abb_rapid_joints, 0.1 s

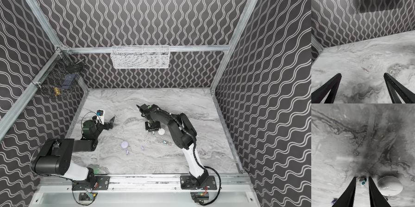R joints 40 125 95 -61 1 32, 318 -49 13, -2 -2 -100, 12 -99 2, 26. L joints -1 87 19 53 12 7, 386 268 105, 94 -20 -28, -23 -97 -8, 90. Camera -107 -75 875, 62 1 -79, 0 -100 -1
T_ROB_R: MoveAbsJ [40.2,124.8,95.3,-61.3,0.6,31.9], vmax, fine, tool0;
T_ROB_R: g_MoveTo 26.2;
T_ROB_L: MoveAbsJ [-1.4,87.5,19.2,52.8,11.7,7.2], vmax, fine, tool0;
T_ROB_L: g_MoveTo 90.2;

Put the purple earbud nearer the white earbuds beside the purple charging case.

T_ROB_R: MoveAbsJ [41.0,122.0,100.2,-68.9,0.4,30.0], vmax, fine, tool0;
T_ROB_R: g_MoveTo 32.0;
